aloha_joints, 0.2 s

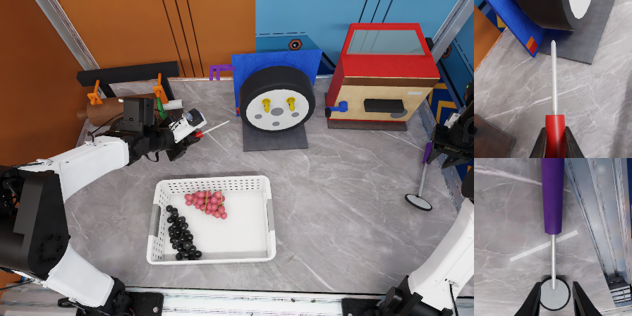R joints -26 129 114 -84 2 1, 358 -487 74, -16 5 -99, -46 -89 3, 34. L joints -8 100 60 -7 29 49, 426 160 98, 51 -56 -65, -85 -45 -27, 18. Camera -5 -11 720, 50 7 -86, 3 -100 -6
[-0.145, 1.750, 1.044, -0.130, 0.502, 0.860, 0.18, -0.453, 2.250, 1.996, -1.459, 0.029, 0.026, 0.34]

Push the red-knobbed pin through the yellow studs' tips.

[-0.165, 1.580, 0.900, 0.058, 0.501, 1.102, 0.00, -0.453, 2.250, 1.996, -1.459, 0.029, 0.026, 0.33]
